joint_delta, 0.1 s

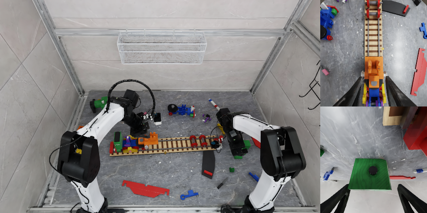R joints 10 105 66 -57 30 -81, 308 -337 65, 0 -50 -86, 100 2 -1, 93. L joints -17 102 83 -60 28 66, 334 118 153, 3 -50 -86, -100 -6 0, 46. Camera -120 65 888, 64 -1 -77, 0 -100 1

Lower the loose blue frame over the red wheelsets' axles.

R516491557435483554501
